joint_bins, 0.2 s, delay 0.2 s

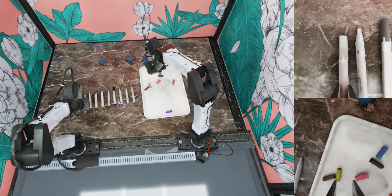R joints 28 109 88 -47 -3 8, 391 -92 105, 29 22 -93, 36 -93 -11, 21. L joints -5 65 24 -22 -1 -9, 241 303 23, 43 2 -90, 13 -99 4, 11. Camera -193 -45 888, 47 -1 -88, -6 -100 -2

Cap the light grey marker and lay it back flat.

123 140 143 116 129 95 58 129 131 126 133 128 128 0
